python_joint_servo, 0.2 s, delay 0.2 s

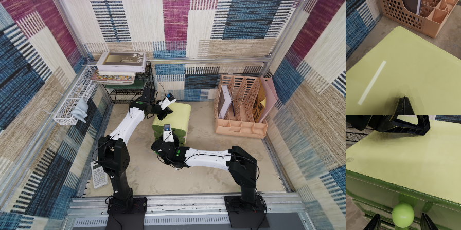R joints 67 112 81 -9 57 34, 321 87 188, 93 6 -36, 7 -100 2, 47. L joints -17 108 100 -40 35 36, 444 70 240, 34 -71 -61, -91 -41 -3, 0. Camera -115 54 906, 63 0 -78, -2 -100 -2
right.servo_j([1.178, 1.946, 1.407, -0.153, 0.996, 0.590])
right.gripper.move(0.047)
left.servo_j([-0.293, 1.878, 1.741, -0.704, 0.615, 0.633])
left.gripper.move(0.000)

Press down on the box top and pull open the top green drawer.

right.servo_j([1.172, 1.944, 1.406, -0.149, 0.996, 0.590])
right.gripper.move(0.028)
left.servo_j([-0.293, 1.890, 1.744, -0.749, 0.603, 0.630])
